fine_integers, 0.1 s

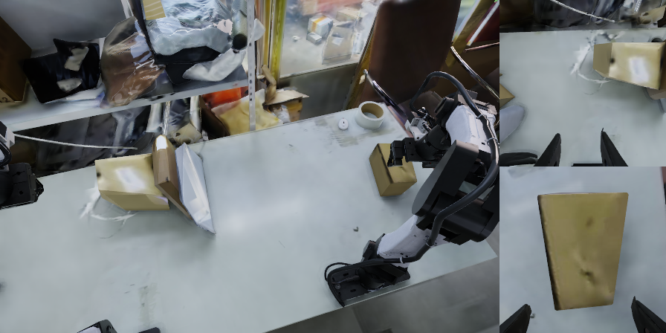R 222 -511 132, 20 -4 -98, -30 -95 -3, 92. L 275 353 318, 48 0 -88, -2 -100 -2, 35. Camera -103 32 798, 54 -16 -83, -28 -96 0
22204,-51100,13206,30818,-4745,3263,9180,27476,35258,31767,-30342,410,-7758,3519

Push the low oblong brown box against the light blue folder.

22185,-51100,13174,30817,-4747,3240,9180,27788,35129,32027,-30341,530,-7880,3572
